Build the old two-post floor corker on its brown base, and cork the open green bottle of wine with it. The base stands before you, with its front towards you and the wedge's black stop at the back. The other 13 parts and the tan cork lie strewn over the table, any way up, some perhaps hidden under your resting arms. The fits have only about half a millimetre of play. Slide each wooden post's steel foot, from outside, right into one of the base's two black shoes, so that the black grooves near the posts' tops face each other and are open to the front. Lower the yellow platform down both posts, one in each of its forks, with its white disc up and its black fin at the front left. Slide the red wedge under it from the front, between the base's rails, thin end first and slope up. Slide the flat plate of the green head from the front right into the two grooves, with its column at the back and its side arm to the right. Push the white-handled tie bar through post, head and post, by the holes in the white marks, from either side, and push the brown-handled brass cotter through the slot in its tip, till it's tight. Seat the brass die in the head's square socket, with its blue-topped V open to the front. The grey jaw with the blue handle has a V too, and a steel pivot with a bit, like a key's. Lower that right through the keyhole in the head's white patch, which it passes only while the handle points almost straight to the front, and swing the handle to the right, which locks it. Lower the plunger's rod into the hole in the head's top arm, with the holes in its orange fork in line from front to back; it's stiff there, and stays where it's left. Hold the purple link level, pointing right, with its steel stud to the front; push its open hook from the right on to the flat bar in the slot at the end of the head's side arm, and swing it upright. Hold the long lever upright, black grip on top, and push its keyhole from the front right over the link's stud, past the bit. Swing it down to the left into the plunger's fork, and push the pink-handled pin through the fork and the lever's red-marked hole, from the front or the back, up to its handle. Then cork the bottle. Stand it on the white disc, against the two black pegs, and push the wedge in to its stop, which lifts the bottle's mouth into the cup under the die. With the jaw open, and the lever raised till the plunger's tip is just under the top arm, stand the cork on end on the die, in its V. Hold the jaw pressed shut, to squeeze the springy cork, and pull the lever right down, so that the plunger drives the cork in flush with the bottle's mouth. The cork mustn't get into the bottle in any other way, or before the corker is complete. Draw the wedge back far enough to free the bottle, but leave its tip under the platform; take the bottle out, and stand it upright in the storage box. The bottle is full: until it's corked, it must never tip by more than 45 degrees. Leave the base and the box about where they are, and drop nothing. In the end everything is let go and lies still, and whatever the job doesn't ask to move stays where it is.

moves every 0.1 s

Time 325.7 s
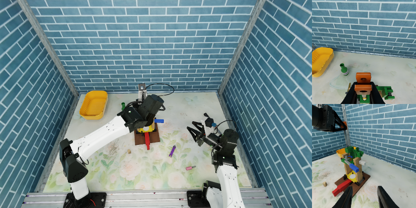C550 R540665352428507569570502572040 L483647380487536592599500514020

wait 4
L501502500
hold
hold
hold
L501503499
L502504499
L502506499
L501506499
L501507500
L501507501
L501506501
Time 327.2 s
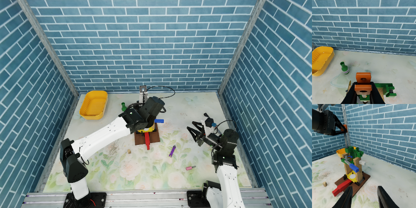C550 R540665352428507569570502572040 L483650380486537592599502514020

L500506501
L499504500
hold
L499496500
L498494500
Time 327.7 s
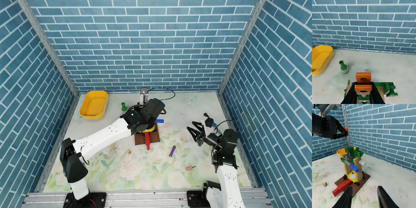C550 R540665352428507569570502572040 L483652380486537592599502514020

L498494500
L498495500
L499496500
hold
hold
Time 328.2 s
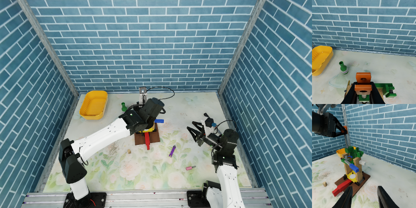C550 R540665352428507569570502572040 L483651380487536592599500514020

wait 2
L500504501
L501506501500500499490
L501509501
L501510501
L501506500
L501508500
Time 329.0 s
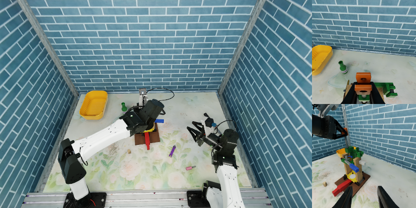C550 R540665352428507569570502572040 L483653380487535593599500514020

L501511500499501501490
L501511500
L502510500
L502510500498501502490
L502510500497501502490
L502510500497501502490
L502510500497501502490
L502510500497501502490
L502510500497501502490
L502510500497501502490
L502509500498501502490
L503509500498501502490
L502508500498501502490
L502508501498501502490
L502508501498501502490
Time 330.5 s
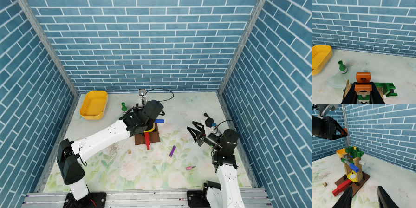C550 R540665352428507569570502572040 L483653380487535593599499514020

L502507500
L502504500
hold
L500497500
L500497500
L500497500
L500497500
L500497500
L500497500
L500497500
L500497500
L500497500
L500499500
L500501500500500500490
L500501500500500500526
